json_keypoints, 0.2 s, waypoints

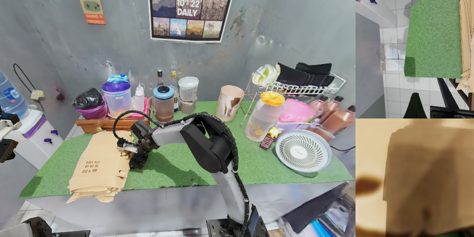R 312 88 14, 10 52 -85, 98 -20 -1, 88. L 214 437 215, 34 16 -93, -2 -98 -18, 0. Camera -83 -65 637, 73 -8 -67, -8 -100 4
{"right": {"points": [300.0, 25.3, 116.2, 258.9, 98.2, 14.5, 365.1, 76.8, 13.9]}, "left": {"points": [172.9, 418.1, 326.2, 214.0, 427.1, 213.4, 214.4, 446.8, 216.9]}}

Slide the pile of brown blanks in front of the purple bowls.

{"right": {"points": [300.1, 63.4, 109.5, 260.0, 138.9, 9.2, 366.6, 117.3, 9.3]}}
